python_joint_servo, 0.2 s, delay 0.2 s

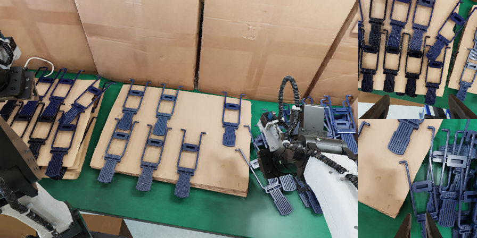R joints 0 64 42 -44 -10 -22, 254 -200 103, 40 17 -90, 41 -91 1, 19. L joints 41 88 92 -77 9 26, 261 422 230, 32 7 -94, 23 -97 1, 76. Camera -111 -32 728, 59 10 -80, 16 -99 0
right.servo_j([0.008, 1.123, 0.737, -0.762, -0.172, -0.380])
right.gripper.move(0.019)
left.servo_j([0.717, 1.536, 1.601, -1.337, 0.163, 0.460])
left.gripper.move(0.076)

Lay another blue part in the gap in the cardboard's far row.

right.servo_j([-0.090, 1.059, 0.688, -0.815, -0.305, -0.625])
